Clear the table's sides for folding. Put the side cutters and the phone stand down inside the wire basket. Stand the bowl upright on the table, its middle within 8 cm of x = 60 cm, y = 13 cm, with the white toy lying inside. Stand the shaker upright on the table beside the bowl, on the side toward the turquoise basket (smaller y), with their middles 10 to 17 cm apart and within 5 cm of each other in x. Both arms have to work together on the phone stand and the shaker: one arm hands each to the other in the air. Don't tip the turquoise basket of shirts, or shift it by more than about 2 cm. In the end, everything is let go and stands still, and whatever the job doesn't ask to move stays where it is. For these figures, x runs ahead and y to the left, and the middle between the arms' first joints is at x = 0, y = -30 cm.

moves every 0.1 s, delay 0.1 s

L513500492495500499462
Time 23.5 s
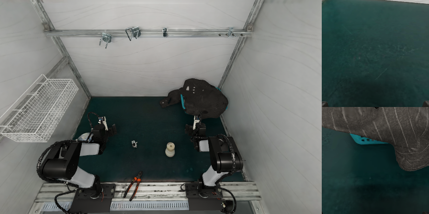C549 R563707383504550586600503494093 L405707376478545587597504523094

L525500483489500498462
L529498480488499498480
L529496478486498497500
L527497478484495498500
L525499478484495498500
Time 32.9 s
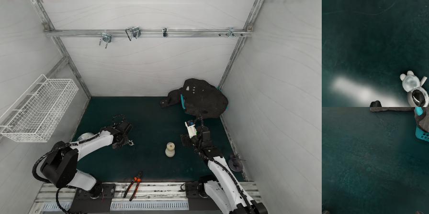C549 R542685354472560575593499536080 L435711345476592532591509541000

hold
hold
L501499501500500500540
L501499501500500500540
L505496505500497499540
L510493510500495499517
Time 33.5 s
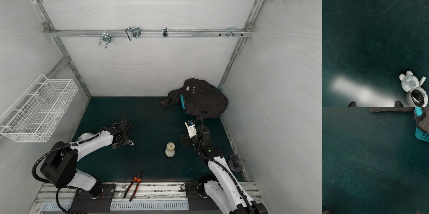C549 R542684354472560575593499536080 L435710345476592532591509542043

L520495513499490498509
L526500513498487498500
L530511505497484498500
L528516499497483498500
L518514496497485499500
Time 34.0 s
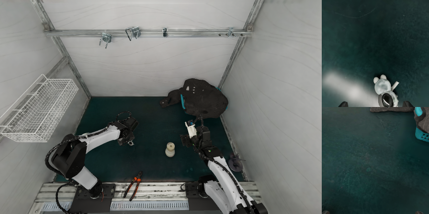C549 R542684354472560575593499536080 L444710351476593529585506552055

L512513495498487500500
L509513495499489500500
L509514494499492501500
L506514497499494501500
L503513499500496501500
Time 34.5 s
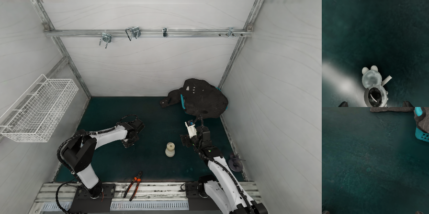C549 R542684354472560575593499536080 L449716349475594524578505562055

L501512501
L500511499
L498513498498499503500
L496515497498499503500
L495517496497499503500
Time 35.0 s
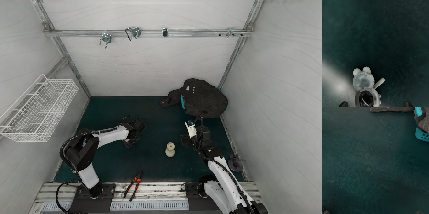C549 R542684354472560575593499536080 L451717350476594525577503564055

L495515496498499503500
L495512495498500503500
L496510495498500503500
L495508494497500503500
L496508494497500503500
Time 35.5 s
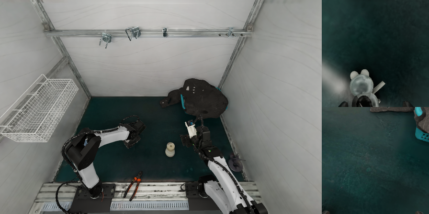C549 R542684354472560575593499536080 L451719351476594525577502564055

L496508494497500504500
L496507494497500503500
L495505495498499503500
L496502497
L497500498
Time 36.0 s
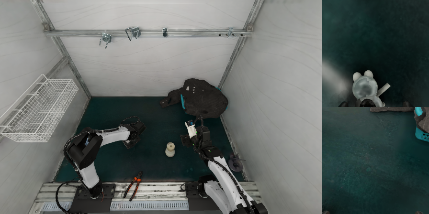C549 R542685354472560575593499536080 L450721350474594523577505564055

L498500499
hold
hold
hold
hold
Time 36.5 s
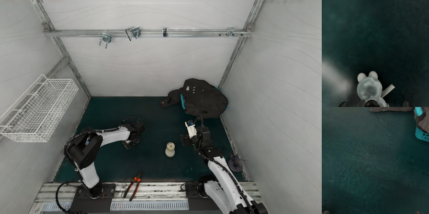C549 R542685354472560575593499536080 L449721349473593523576506565055

hold
L500502499500502500500
L500504497
L500503497
L502501499
L503500500
L503500500
L503500500
L503500500
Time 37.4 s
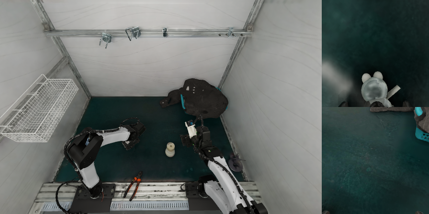C549 R542685354472560575593499536080 L448722348472593523576507565055

L503500500
L503500500
L502500500
L502500500
L502500499
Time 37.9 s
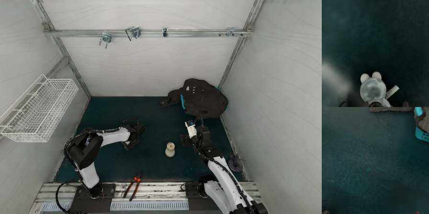C549 R542685354472560575593499536080 L449722349472593524576507564055

hold
hold
hold
L501500499499501499460
L501500499499501499460
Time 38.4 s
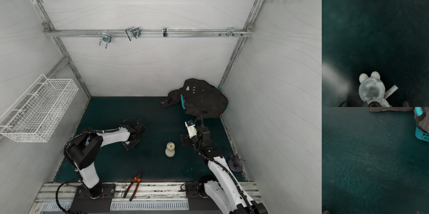C549 R542685354472560575593499536080 L449722349473593524577506564046

L501500499499500499463
L500500500500500500474
L499500500500500500474
L499500500500500500474
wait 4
R492496487498495499500 L499495500
R484493474496490498500 L499490500
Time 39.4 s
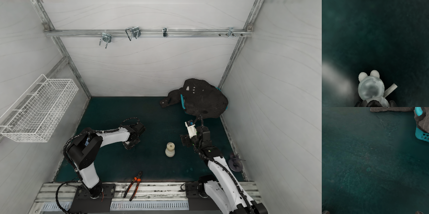C549 R542685354472560575593499536080 L449722348473593524578506563027

R478490463495485497500 L499485500
R484491470495488497500 L499485501
R484493469494487497500 L493481504502498501490
R481497466493486496500 L487477506504497502490
R477498462493483496500 L485475507505496502490
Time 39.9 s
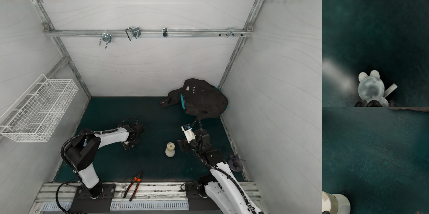C549 R533683343461564567586499551080 L448720346474594521577507563027

R478507464493483496500 L474472507506494504490
R480515468493484495500 L465473505506493506490
R482520472494485495500 L461475504506492508490
R489518480494490496500 L456477502506492510490
R498514488496495496500 L453478502506491511490
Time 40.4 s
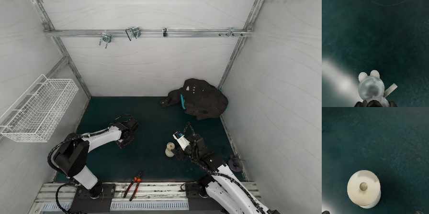C549 R524685333451568555574500567080 L440712347473593523572504569027

R501507494497498497500 L449477501506491511490
R501505495498498498500 L459480502506493510490
R501505495498498498500 L459480502506494510490
R501505495498498498500 L457481502505493511490
R501505495498498498500 L451479502506492511490
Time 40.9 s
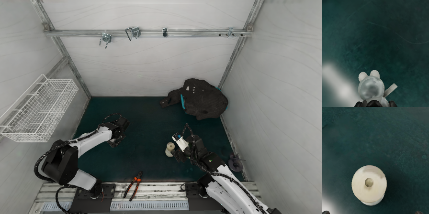C549 R523687332451569553573500568080 L425706347465590524564504577027

R501504496 L459482502505493510490
R500503497 L459482502505495510490
R500502498 L457483502504495510490
L450482502505494510490
L460483504505495509490
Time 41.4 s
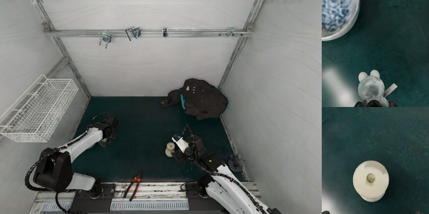C549 R524688331451570551572500569080 L411703346458588524556504583027

L461483505505497509490
L458483506505497509490
L453483505505496509490
L461484506505497508490
L467485507504499508490
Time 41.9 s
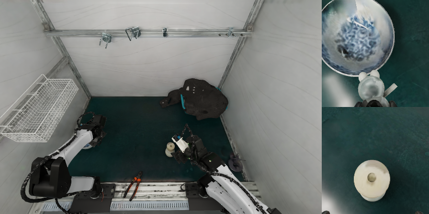C549 R524688330451571551572500569080 L395699345453585522549504587027

L471487507504499507490
L472487507504498507490
L475488507504499506490
L479488507504499505490
L482489507505499505490
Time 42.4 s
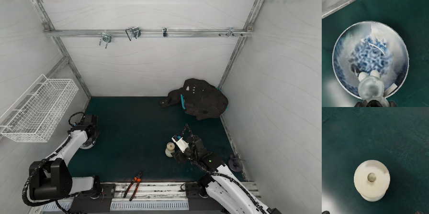C549 R524688330451571551572500569080 L387698345450584522547506588027

L485489507505499505490
L486489508505499504490
L485489508504499504490
L485489508504499504490
L487489508505499504490
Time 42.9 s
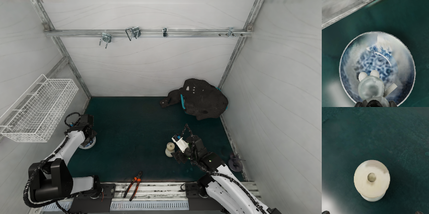C549 R524688330451571551572500569080 L383697345448583522547506588027

L490489509505499504490
L492489509505499504490
L494490508505499504490
L494490508504499503490
L494490508504499503490
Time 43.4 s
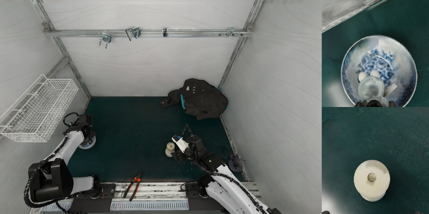C549 R524688330451571551572500569080 L382697345448583522547505588027

L494490507504499503490
L494491506504499503490
L495492505503499503490
L496493503502499503490
L497494502
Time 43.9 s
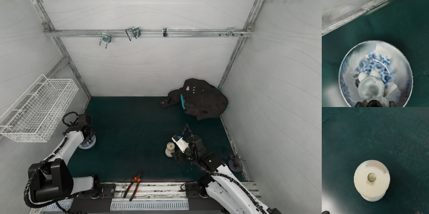C549 R524688330451571551572500569080 L381696347447581524546504589027

L498495502
L499497502
hold
hold
hold
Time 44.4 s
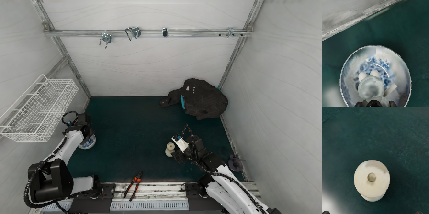C549 R524688330451571551572500569080 L380694347445580525546504589027

L496514503497495495490
L491527507495490491490
L489537508494487489490
L493541507495488488490
L499536505498491489490
L501531505500493491490
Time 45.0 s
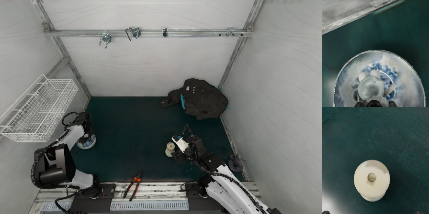C549 R524688330451571551572500569080 L376704349448585512536508593027

L502521504501495493490
L504521502501496495490
L504522500501498495490
L505522498500498496490
L506525494498499495490
